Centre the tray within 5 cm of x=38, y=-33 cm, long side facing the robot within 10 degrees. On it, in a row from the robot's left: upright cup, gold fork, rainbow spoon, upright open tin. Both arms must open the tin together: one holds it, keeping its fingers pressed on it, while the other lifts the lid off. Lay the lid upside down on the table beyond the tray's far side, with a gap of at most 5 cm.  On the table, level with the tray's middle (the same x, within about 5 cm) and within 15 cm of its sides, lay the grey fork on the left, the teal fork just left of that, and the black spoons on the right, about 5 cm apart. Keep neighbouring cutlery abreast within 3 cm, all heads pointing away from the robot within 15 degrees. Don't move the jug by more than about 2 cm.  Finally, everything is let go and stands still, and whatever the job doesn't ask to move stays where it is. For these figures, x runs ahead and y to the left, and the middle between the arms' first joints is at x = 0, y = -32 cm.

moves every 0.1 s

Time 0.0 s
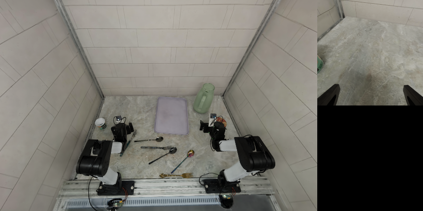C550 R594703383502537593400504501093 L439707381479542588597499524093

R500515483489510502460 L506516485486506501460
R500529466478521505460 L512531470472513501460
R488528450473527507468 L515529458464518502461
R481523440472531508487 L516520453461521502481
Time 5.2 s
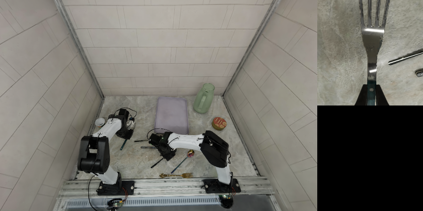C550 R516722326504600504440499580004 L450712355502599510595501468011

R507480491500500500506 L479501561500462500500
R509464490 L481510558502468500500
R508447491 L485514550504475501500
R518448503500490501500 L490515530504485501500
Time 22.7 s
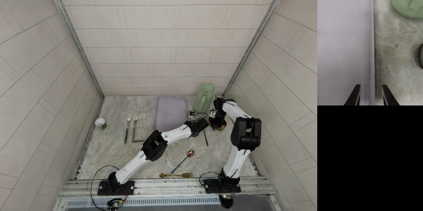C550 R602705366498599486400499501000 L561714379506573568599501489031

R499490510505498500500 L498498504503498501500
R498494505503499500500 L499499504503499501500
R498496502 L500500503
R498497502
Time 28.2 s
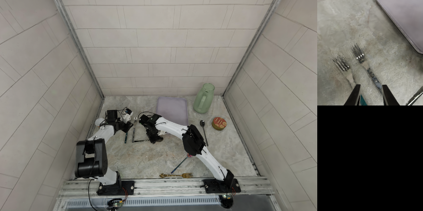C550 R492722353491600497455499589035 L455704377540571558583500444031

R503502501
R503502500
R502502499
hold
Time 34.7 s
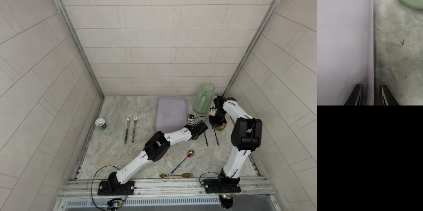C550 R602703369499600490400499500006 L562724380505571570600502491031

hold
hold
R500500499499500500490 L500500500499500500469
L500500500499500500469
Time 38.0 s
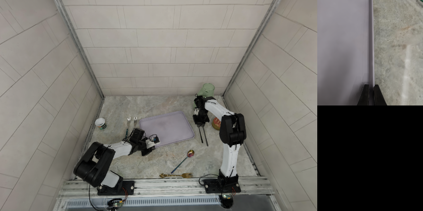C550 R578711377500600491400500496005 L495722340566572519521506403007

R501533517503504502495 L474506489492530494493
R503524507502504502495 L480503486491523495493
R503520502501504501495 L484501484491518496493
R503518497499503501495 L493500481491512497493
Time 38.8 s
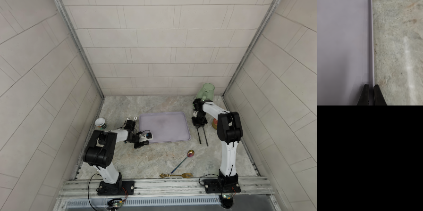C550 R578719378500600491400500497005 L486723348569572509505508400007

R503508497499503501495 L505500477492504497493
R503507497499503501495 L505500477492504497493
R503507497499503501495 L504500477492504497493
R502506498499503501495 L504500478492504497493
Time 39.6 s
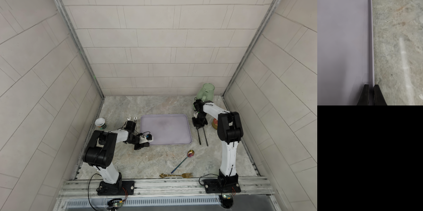C550 R579721378499600491400499499005 L487723344571570503500505400008

L500501492495499500493
L499502496496498501493
L498502497497498501493
L498503498497498501493
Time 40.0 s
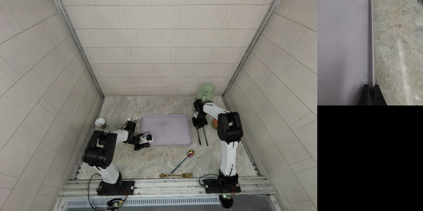C550 R579721378499600490400499500005 L487722342572570502500503400008

L498503498497498501493
L498503499498498501493
L498503499
L498503499
L498503499
L498503499
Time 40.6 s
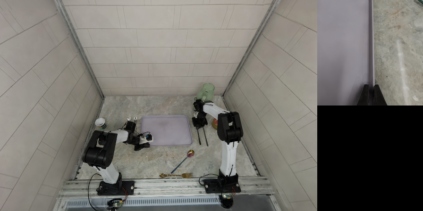C550 R579721378499600490400499500005 L488722342572569502501502400008

L498502500
L497502501
L498502501
R500485500500500500530 L498501501500500502514
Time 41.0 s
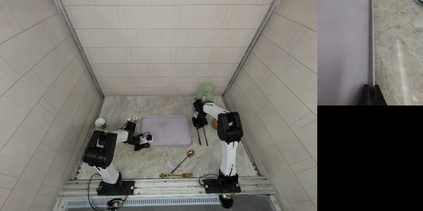C550 R579721378499600490400499500009 L487723341572569501502500400008

R500470500500500500530 L498501501500500502513
R500454498500501500521 L498499504503501502510
R498442499 L500496515510503501500
R493447483507512499500 L502486519511503501500
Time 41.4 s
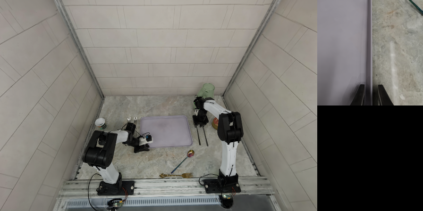C550 R579713378499599489400500501034 L487723337571570496504490401019

R487455469512522499500 L504476522512503501500
R484466454514527498500 L506461522513503501500
R480475456515528498500 L508446523516504500500
R484482467514523498500 L516455514517498511500
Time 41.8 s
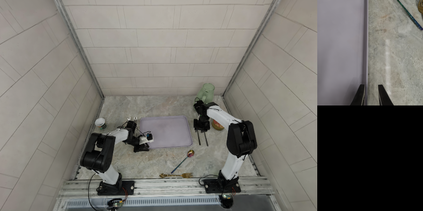C550 R573705360500600495402501522034 L487716335568573492505484401019

R489484475512519498500 L523472503515492523500
R494486491509512499500 L534485484514492529500
R498489500507507499500 L539490476513492530500
R500491506506503499500 L545489475515493527500
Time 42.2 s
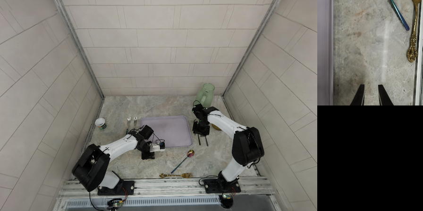C550 R571703354500600499406500533034 L496715317539592489506485401019

R501492505506501499500 L552483478517495523500
R501492505506501499500 L563481481518497518500
R501492505505500499500 L569485478516498515500
R501491505505500499500 L575491477514500509500
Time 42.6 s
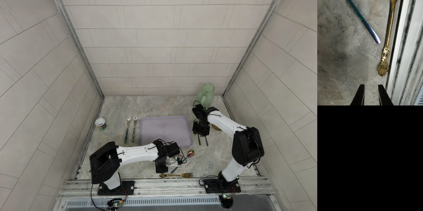C550 R571703354500600499406500534034 L510714301506600494504494400019

R501491505506500499500 L580494477511502503500
R501491505505500499500 L572504491509503492500
R500493504504500500500 L564513503507504483500
R500497502 L546515511505503481500
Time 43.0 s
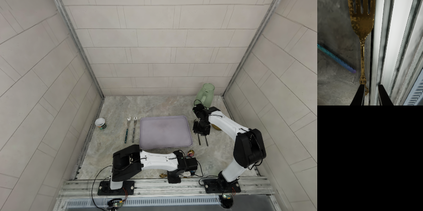C550 R571701355501600504406499534034 L521720292496600496502497400019

R499499502 L541513514505504481500
L536510513505504484500
L533508512505504486500
L534503512505504486500
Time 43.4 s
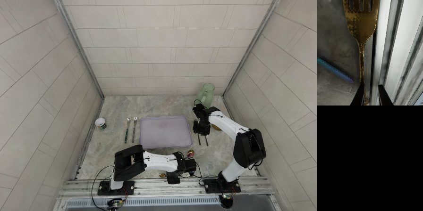C550 R571701355501600504406499534034 L520724292496600496503497400019

L534503512505505485500
L534502512505505485500
L534502512505505486500
L533502512505505486500
L534502512505505486500
L534502512505505486500
L534502512505505485500
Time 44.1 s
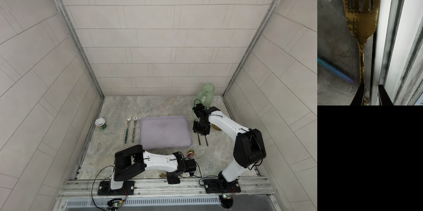C550 R571701355501600504406499534034 L520724292496600496503497400019

L534502513505505485500
L534502512505505486500
L534502512505505486500
L534502512505505486500
L534502512505505486500
L500500500500500500500
R500500500
hold
L509500505501503496500
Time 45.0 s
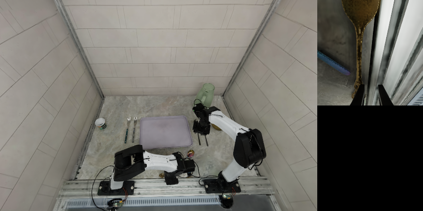C550 R571701355500600505406499534034 L515724291489599495507495400019

L517500506502504493500
L523498507503504490500
L524497507503504489500
L523497506502503490500
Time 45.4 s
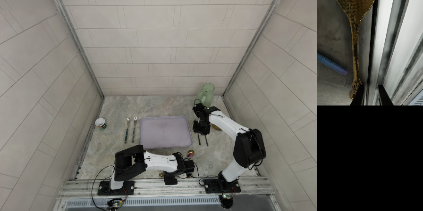C550 R571700356500600505406499534034 L515724291488599495505495400019

L523497506502502490500
L520497504502501491500
L511497503501500495500
L504498501
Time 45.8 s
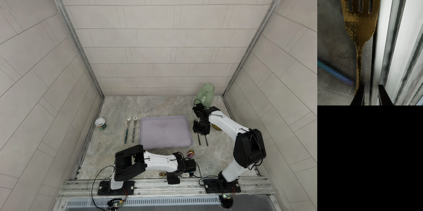C550 R571700356500600505406499534034 L520724292496600496503496400019

L500498500
L499498500
L498498500
L498498500
L498499500
L498499500
L498499500
L498499500
L498499500
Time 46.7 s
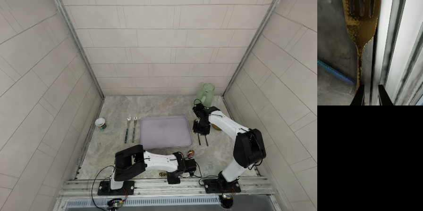C550 R571701355500600504406499534034 L520724292496600496503496400019

hold
hold
hold
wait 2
L500490499
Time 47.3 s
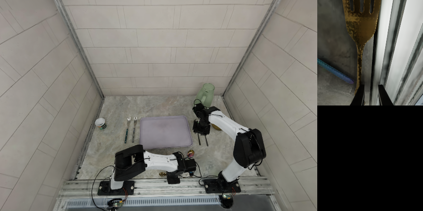C550 R571701355500600504406499534034 L520724292495600496503496400019

L500480499
L502473500501501499500
L503469500501501498500
L513480504502504494500
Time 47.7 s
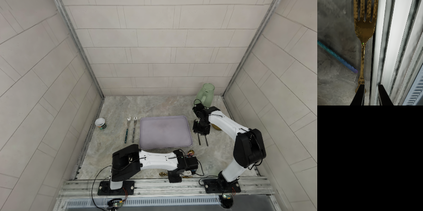C550 R571701355500600504406499534034 L522716292499600497503497400019

L521491508503506491500
L525501510504507490500
L528505511504507488500
L525511509504506490500
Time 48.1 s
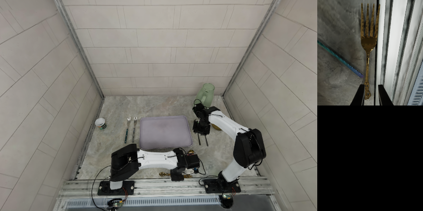C550 R571701355500600504406499534034 L527714294506600499499499400019

L520518507503504492500
L511524504501503497500
L502529502
L498529500
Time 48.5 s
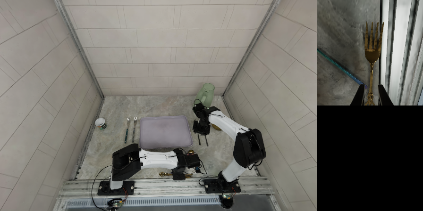C550 R571701355500600504406499534034 L531717296512599500496501400019

L496526499500501503500
L496523499500501503500
L495522498500501504500
L494520498500501504500
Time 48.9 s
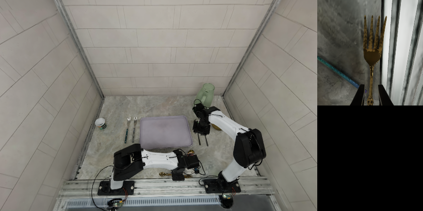C550 R571701355500600504406499534034 L530720296510599500496501400019

L495518498500501503500
L496516498
L496515498
L497514498
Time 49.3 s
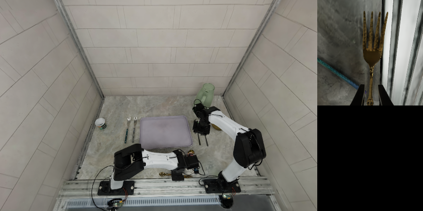C550 R571701355500600504406499534034 L530721296510600500496501400019

L497514498
L497512499
L498507500
L500502500
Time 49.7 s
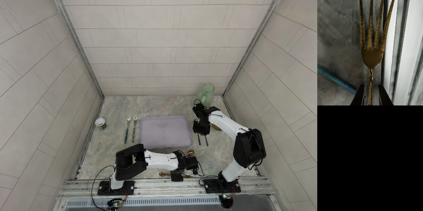C550 R571701355500600504406499534034 L529725296508600500496500400019

hold
hold
hold
hold
L500500500500500500495
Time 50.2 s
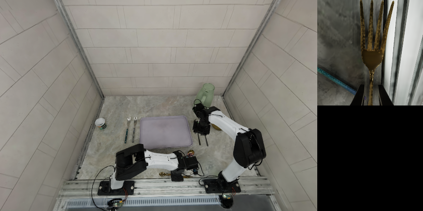C550 R571701355500600504406499534034 L529725296508600500496501400019

L500500500500500500495
L500500500500500500492
L500500500500500500493
L500500500500500500494
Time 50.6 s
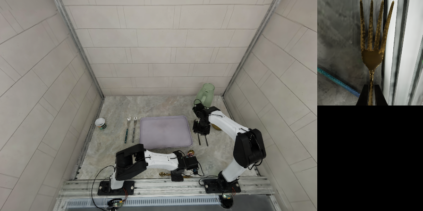C550 R571701355500600504406499534034 L529725296508600500496501400009

L500500500500500500495
L500500500500500500495
L500500500500500500495
L500500500500500500496
hold
L500484500500500500506
L500469500
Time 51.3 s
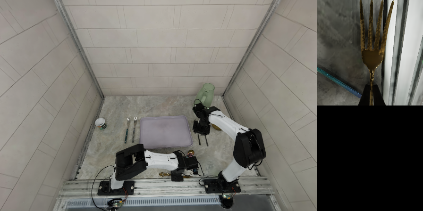C550 R571701355500600504406499534034 L529724296507600500495500400005

L500453503500498500500
L501441506500496498500
L492449525500482498500
L481464543500467499500
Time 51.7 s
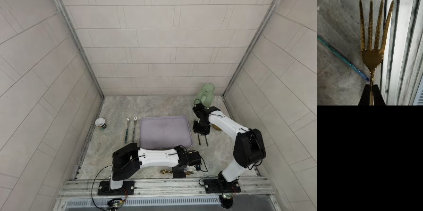C550 R571701355500600504406499534034 L530713298509600501498501400005

L471480559500456501500
L470487565500452502500
L473487565501452500500
L477487565501452499500
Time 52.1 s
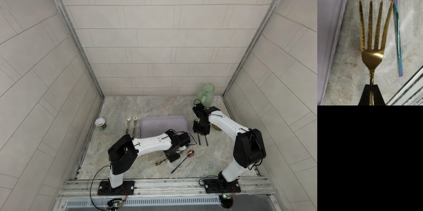C550 R571701355500600504406499534034 L520710321505600504549501413005

L479490566502452499500
L479496566501452500500
R494501492502510500500 L476502564500452501500
R487503483503520499500 L474504563499452502500
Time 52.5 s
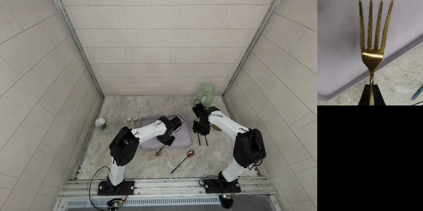C550 R570701354501600504407499538034 L514711344503600507585501447005

R476505465504529499500 L475502563500452502500
R470504453505534499500 L477501563500453501500
R465503445506537499500 L483503561502459499500
R463504443507539499500 L488506559504465497500
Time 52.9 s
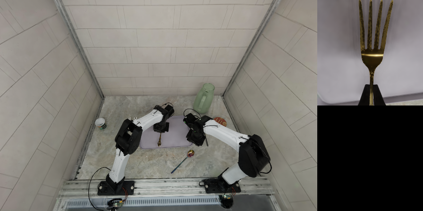C550 R558703337503600503419500559034 L508713366500600508599501489005

R459508446507536501500 L495514538504478498500
R457511450507532503500 L501520521503490498500
R469521469507522504500 L502518507502496499500
R480530484506513504500 L502515501501498500500
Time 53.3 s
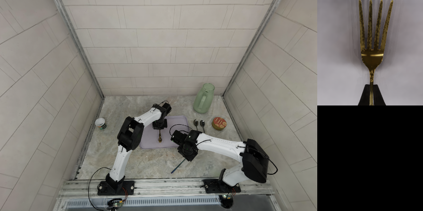C550 R544708320502600506432498573034 L507719373500600510600500502005

R499533494503508499500 L499514497499498501500
R508532496501504496500 L498513496498499502500
R507521498501502496500 L498510496
R505511500502501498500 L499507497
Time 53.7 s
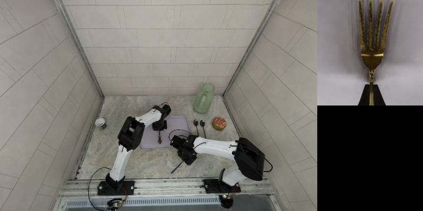C550 R546717318505600504436500577034 L506722372499600508600501502005

R502504502 L500503498
R503503501
R504503500 L500502499
R505503500
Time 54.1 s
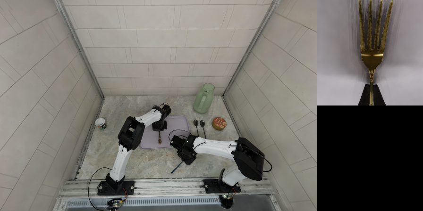C550 R545717318505600505436499577034 L506723372499600508600501502005

R504502500
R503500501
hold
hold
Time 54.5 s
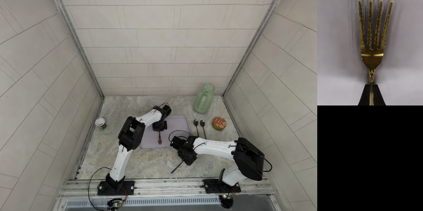C550 R546718318506600506436500577034 L506723372499600508600501503005

hold
hold
hold
R499506500500500500495 L500483500500500500540
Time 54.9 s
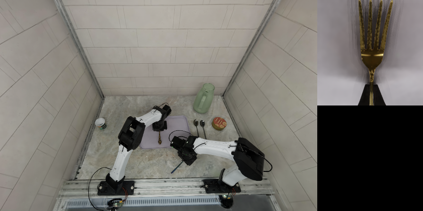C550 R546718318506600506436499577033 L506723372498600508600501503013

R499513500500499500495 L500465500500500500540
R499514500500500500492 L496449501501499500540
R499513500499500500492 L493438501502499500540
R498509501499500500492 L470448506507495501540
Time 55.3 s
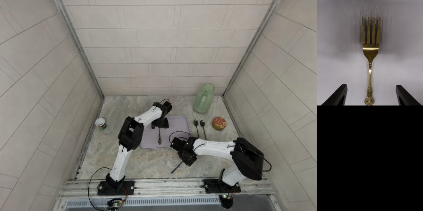C550 R546720318506600507436498577024 L507715373498600508600502503071

R499506500499500499492 L449457513513491502521
R500505500499500499492 L428466513514488502506
R501505499499500499492 L419473516515487503500
R501505499499500498493 L420476516515488502500
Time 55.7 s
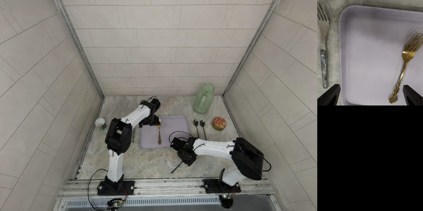C550 R546721318505600507436497577010 L484707374492598515598506518092

R501505499499500498495 L424477514515489502500
R501504499499500499495 L426476514515490502500
R500502500499500500495 L425475514515490503500
R500487500 L425475514516490503500
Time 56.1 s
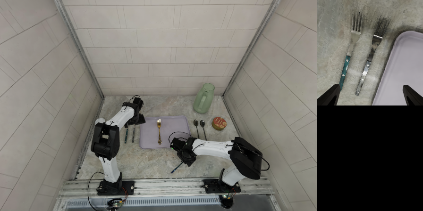C550 R546722318506600507436499577003 L458704376485596522594507533092

R500474500 L425476513515490503500
R499460502499499500500 L425476513516491503500
R497450504500498501506 L425475514516491503500
R490461523500482500500 L424477515517491504500
